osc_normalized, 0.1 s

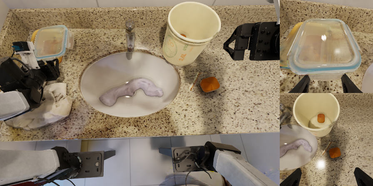R 265 -266 300, 58 -1 -81, -1 -100 1, 91. L 386 341 77, 89 0 -46, 5 -99 9, 56. Camera 54 3 564, 35 -4 -94, -5 -100 2

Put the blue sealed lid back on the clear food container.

[0.000, 0.000, 0.000, 0.000, 0.000, 0.000, -0.92, -0.010, 0.032, -0.023, -0.010, 0.016, -0.010, 0.06]
